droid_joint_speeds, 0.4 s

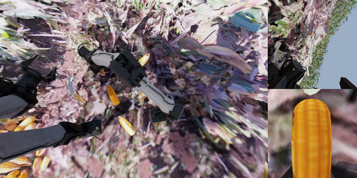R joints 45 160 129 -40 4 11, 419 156 71, 26 17 -95, 54 -84 -1, 45. L joints 38 93 28 46 58 -99, 355 350 302, 91 -37 -20, 33 34 88, 78. Camera 48 -14 715, 24 -11 -96, -18 -98 7

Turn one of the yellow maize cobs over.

[0.00, -0.01, -0.02, 0.02, 0.00, 0.00, 0.63, 0.00, 0.01, 0.00, 0.02, 0.01, 0.00, 0.14]
